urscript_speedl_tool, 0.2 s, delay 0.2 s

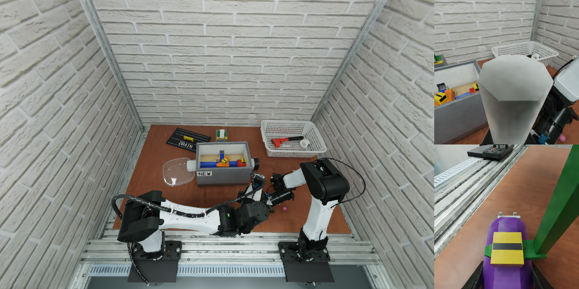R 187 842 312, -87 40 -29, -33 -2 95, 44. L 165 625 328, 41 20 89, 91 -1 -41, 20. Camera 865, 1 76 65, 100 -2 0

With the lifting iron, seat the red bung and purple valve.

speedl(in_tool([-0.002, 0.000, 0.000, 0.00, 0.00, 0.00]), a=5) # right
rq_move(150) # right
speedl(in_tool([0.001, 0.004, 0.000, 0.00, 0.00, 0.00]), a=5) # left
rq_move(238) # left
